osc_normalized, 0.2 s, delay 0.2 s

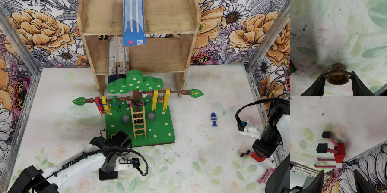R 257 -462 92, -13 -15 -98, 72 -70 1, 56. L 204 145 28, -1 7 -100, -100 -10 0, 47. Camera -8 14 926, 53 -2 -85, -2 -100 1

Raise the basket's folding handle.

[0.000, 0.000, 0.000, 0.000, 0.000, 0.000, -0.18, 0.000, 0.006, 0.015, -0.174, -0.022, -0.008, 0.13]
